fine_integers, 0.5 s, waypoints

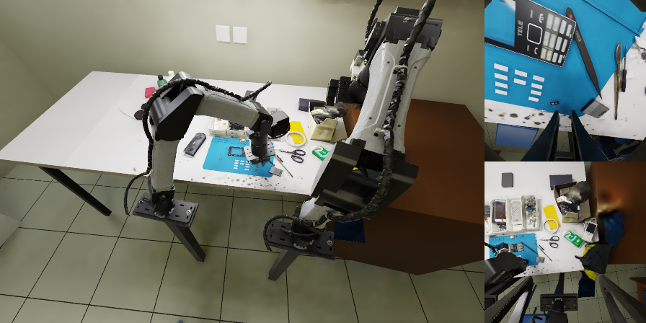R 271 -274 311, 47 1 -88, 0 -100 -1, 93. L 235 -60 38, 6 -7 -100, 42 -90 9, 20. Camera -231 -95 654, 60 13 -79, 22 -98 0
27150,-27419,31146,-30394,82,-7656,9316,23502,-5962,3824,29872,6700,706,1992

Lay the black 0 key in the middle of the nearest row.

27144,-27411,31152,-30392,80,-7656,9320,23028,-5099,3205,29803,8463,237,1954
